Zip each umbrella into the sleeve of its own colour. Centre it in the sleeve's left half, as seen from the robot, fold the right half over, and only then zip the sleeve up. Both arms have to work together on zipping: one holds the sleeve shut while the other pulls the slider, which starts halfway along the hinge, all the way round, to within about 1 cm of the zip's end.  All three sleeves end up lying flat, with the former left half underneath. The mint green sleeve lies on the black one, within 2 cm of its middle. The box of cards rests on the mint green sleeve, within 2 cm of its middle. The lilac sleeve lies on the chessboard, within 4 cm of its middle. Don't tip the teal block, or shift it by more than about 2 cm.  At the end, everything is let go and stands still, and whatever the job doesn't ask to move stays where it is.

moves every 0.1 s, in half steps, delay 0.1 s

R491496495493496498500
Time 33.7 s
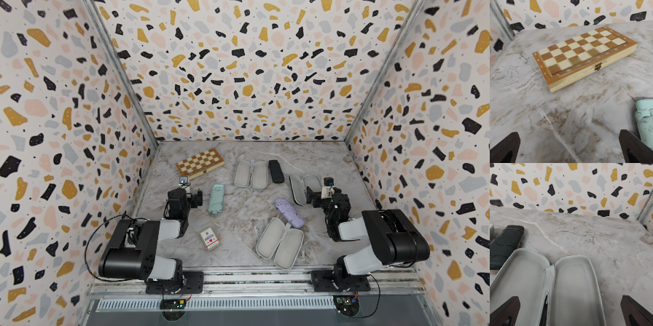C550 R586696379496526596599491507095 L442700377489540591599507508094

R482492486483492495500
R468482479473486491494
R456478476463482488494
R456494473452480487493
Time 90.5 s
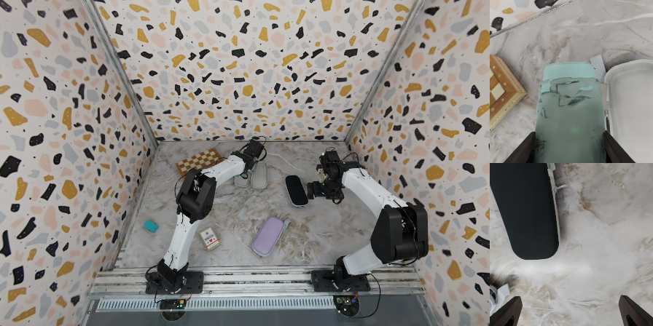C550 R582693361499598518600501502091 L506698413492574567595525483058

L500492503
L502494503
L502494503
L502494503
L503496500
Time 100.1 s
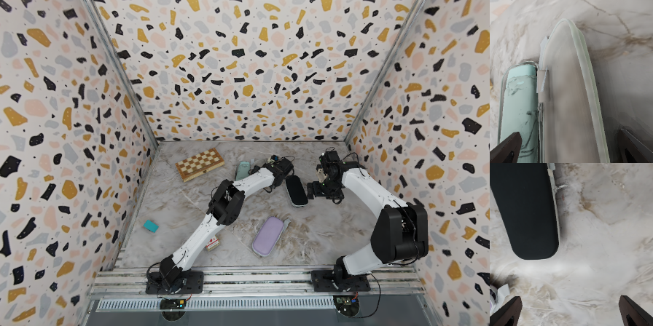C550 R582693361499598518600501502091 L525713406473570567588546487091

L521504507
L507516489
L501508492
L496504495
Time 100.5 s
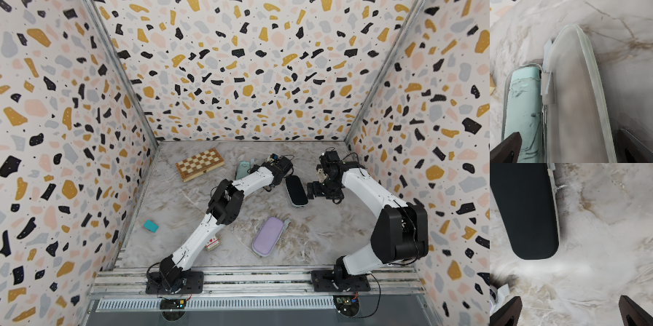C550 R582693361499598518600501502091 L526713408474569567588546487091

L495504497
L496504498
L492494499500500500500
L487484503502500499500
L481466508503500495500
L479448509504500489500
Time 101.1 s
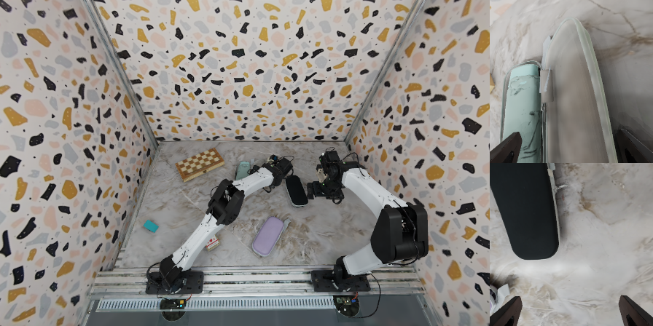C550 R582693361499598518600501502091 L525714407473569567587547487091

L471428512503500485500
L467410516503500478500
L465398520504502469500
L463394521506502465500
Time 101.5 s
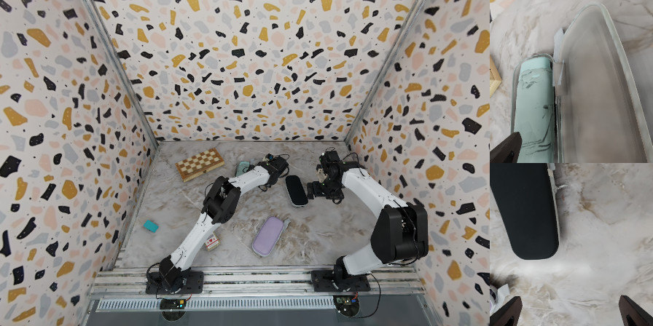C550 R582693361499598518600501502091 L520711406473571565589545488091

L453406524506504462500
L446422525505504461500
L443446524504506463500
L444460526506506465500
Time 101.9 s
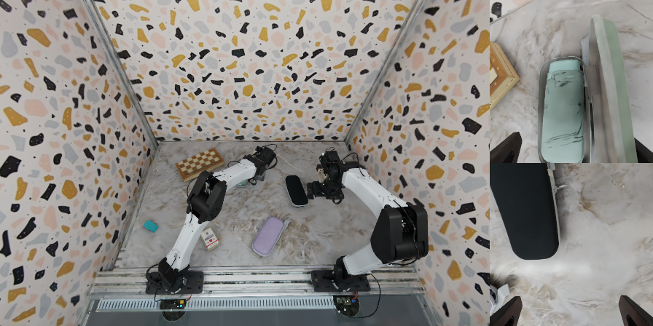C550 R582693361499598518600501502091 L511703407480574564593534489091

L453476524508506471500
L460486524509508475500
L472490522508508478500
L478494520508508481500
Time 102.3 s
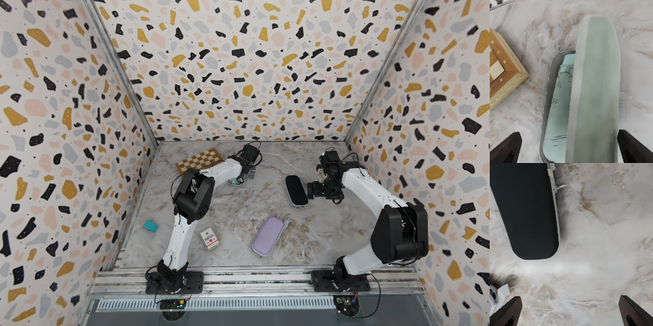C550 R582693361499598518600501502091 L500704409489577563597522490091

L487488515507508487500
L489492511507506489500
L489496509505506493500
L492494506505506493500
